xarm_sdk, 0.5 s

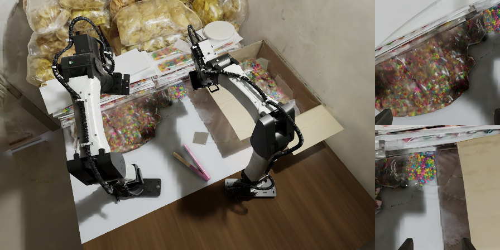R 374 -22 223, 49 21 -84, 34 -94 -4, 45. L 274 276 306, 46 0 -89, 0 -100 -1, 94. Camera -198 8 896, 48 2 -88, 1 -100 -1
right.set_servo_cartesian([374.4, -21.9, 222.8, -177.6, -32.4, 18.4])
right.set_gripper_position(407)
left.set_servo_cartesian([274.0, 275.6, 306.0, -179.6, -27.1, -0.5])
left.set_gripper_position(850)

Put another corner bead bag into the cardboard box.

right.set_servo_cartesian([407.4, 29.5, 100.9, -179.5, -40.7, 26.8])
right.set_gripper_position(410)
left.set_servo_cartesian([273.9, 275.6, 306.2, -179.6, -27.1, -0.5])
